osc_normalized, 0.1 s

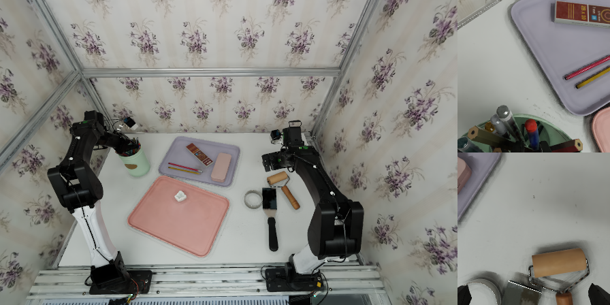R 404 -267 186, 55 14 -82, 25 -97 1, 84. L 519 353 163, 44 -48 -76, -70 -72 6, 9. Camera -138 -63 878, 65 -2 -76, -2 -100 1

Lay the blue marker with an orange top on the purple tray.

[0.000, 0.000, 0.000, 0.000, 0.000, 0.000, -0.89, 0.002, 0.000, -0.002, 0.000, 0.000, 0.000, 0.84]
